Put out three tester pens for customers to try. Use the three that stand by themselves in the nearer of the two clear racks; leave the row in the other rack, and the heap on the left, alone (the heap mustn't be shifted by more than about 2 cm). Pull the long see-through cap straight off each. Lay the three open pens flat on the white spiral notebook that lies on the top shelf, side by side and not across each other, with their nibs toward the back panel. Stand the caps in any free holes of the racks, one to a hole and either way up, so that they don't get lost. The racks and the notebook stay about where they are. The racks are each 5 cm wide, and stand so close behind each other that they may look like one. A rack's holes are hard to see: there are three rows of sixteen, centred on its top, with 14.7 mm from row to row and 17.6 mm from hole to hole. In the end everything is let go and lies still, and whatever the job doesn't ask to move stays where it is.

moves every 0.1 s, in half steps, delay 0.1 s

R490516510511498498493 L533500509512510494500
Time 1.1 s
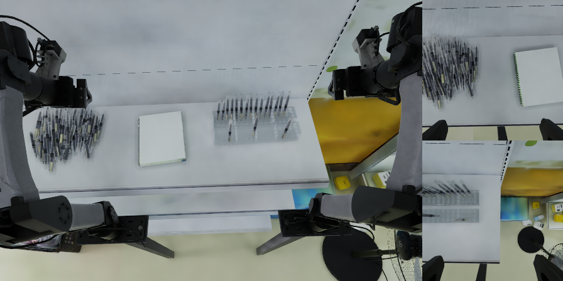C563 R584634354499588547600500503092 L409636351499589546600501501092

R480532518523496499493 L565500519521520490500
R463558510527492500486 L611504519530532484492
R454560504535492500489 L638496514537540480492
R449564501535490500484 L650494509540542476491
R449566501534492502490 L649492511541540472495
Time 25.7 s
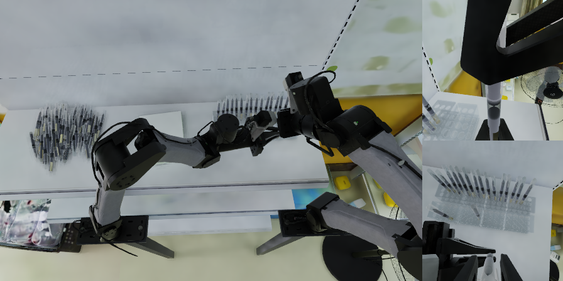C563 R547653346486577563598500521025 L551670345597511523523501403009

L496510499
L498508500
L498504502
hold
hold
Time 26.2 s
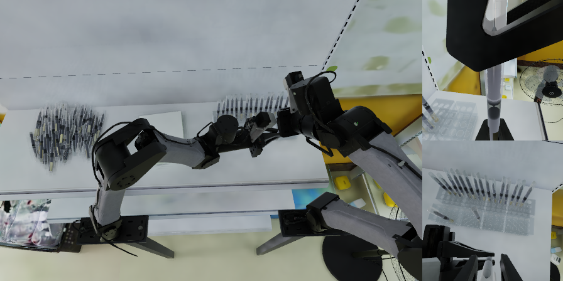C563 R547652346486576564598500521025 L551671345597512523523501403009

R499502494
R500502490
R500502492
R503502495
R505504497
R505504497
R503504497
R505504497
R503504497
R503504497
R503504497
R503504497
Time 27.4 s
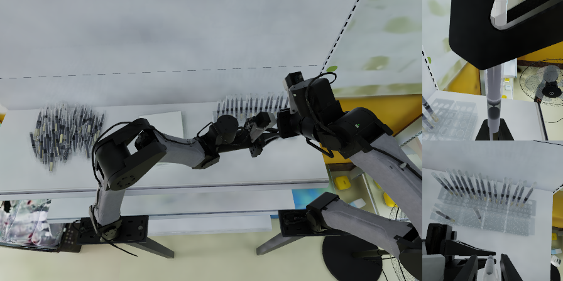C563 R547652345485575564598500522025 L551671345597512523523501403009

R503504497
R500504498
R500502498
hold
hold
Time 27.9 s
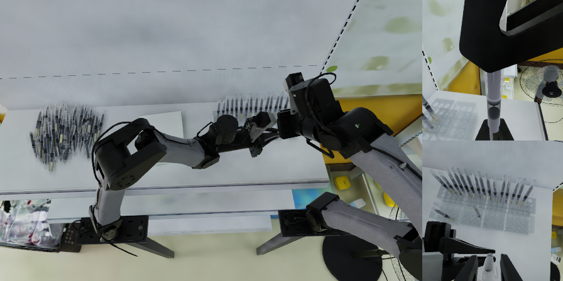C563 R547652345486576564598500521025 L551671345597512523523501403009

hold
hold
R500500500500500498476
R500500500500500498476
R500500502500500500490
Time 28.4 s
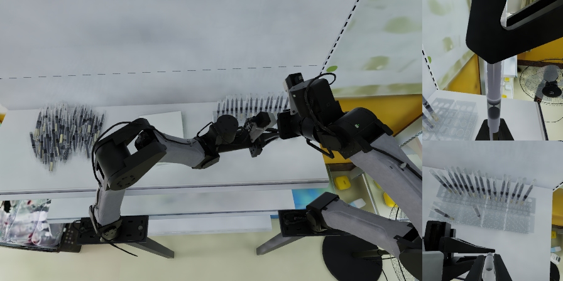C563 R547652345486576564598500521011 L551671345597512523523500403009

R500500502500500500490
R500500502500500500490
R494468509503500503490 L496530499493500511492
R488434518509500506490 L493558496487500524492
R485384523514500509490 L487576493480500533492
R479336528523500515490 L482594490476500544492
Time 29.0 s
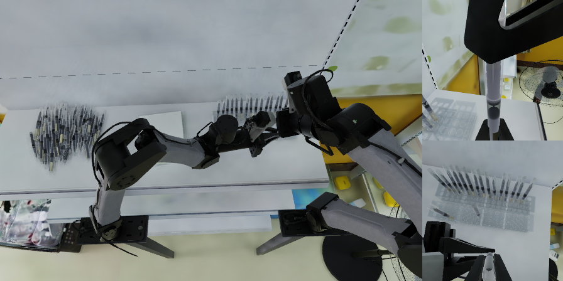C563 R547651345488578561598499521011 L551670345597511523523499403009

R484320525527500518490 L478606487475500550492
R487320520527500518490 L473636482470502561492
R498384502514498511490 L479620477472504551492
R511474478489498493490 L492546482488504526492
R499536504478494489490 L466504478481492520492
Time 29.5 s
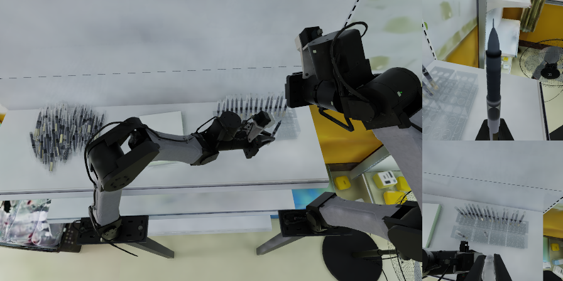C563 R545623349483569570598504521011 L546681345592533522526492404009

R480542543480490496490 L437484472472478524492
R472542578485490501490 L400466471459464528492
R470544596489492504490 L380450475455454527492
R478560587492492507490 L368466485451450528492
R489578575494490507490 L356496492446448533492
